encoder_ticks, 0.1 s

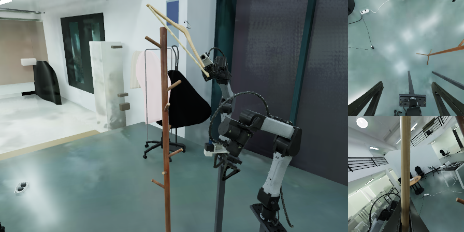R joints 53 88 133 -30 9 31, 246 -32 1543, 70 66 26, 68 -50 -54, 11. L joints 13 76 98 -85 6 11, 271 356 1188, 47 1 -88, 1 -100 -1, 93. Camera 590 1188 1702, -15 -94 -31, -99 15 1
2646,3047,3564,1704,2148,2405,11,2198,2916,3166,1086,2113,2177,93

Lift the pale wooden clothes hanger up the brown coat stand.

2697,3035,3516,1582,2250,2391,0,2198,2916,3166,1086,2113,2177,93
